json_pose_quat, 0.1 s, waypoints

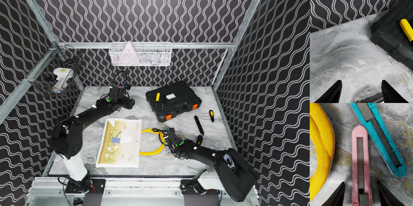R 217 -172 14, 42 7 -91, 17 -99 0, 49. L 480 107 152, 69 -28 -67, -38 -92 0, 59. Camera -120 -68 882, 62 1 -78, 1 -100 0
{"right": {"position": [0.217, -0.172, 0.014], "rotation": [0.019, -0.973, -0.081, -0.216], "gripper": 0.049}, "left": {"position": [0.480, 0.107, 0.152], "rotation": [0.077, 0.897, -0.178, 0.398], "gripper": 0.059}}

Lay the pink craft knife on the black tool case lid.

{"right": {"position": [0.221, -0.170, 0.015], "rotation": [0.025, -0.972, -0.081, -0.220]}, "left": {"position": [0.481, 0.107, 0.153], "rotation": [0.076, 0.895, -0.181, 0.400], "gripper": 0.060}}
